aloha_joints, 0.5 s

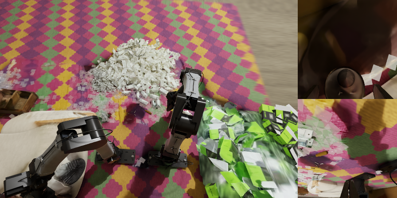R joints -12 96 72 -84 -19 43, 231 -125 113, -22 39 -89, -85 -53 -2, 3. L joints 121 90 48 -19 -20 -30, -232 408 59, -53 22 -82, 40 92 -1, 75. Camera -179 -30 907, 51 1 -86, 7 -100 2
[2.110, 1.562, 0.838, -0.335, -0.347, -0.526, 0.81, -0.210, 1.683, 1.265, -1.473, -0.339, 0.747, 0.04]

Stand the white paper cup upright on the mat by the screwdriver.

[2.093, 1.622, 0.842, -0.299, -0.427, -0.635, 0.80, -0.210, 1.683, 1.265, -1.474, -0.339, 0.747, 0.00]
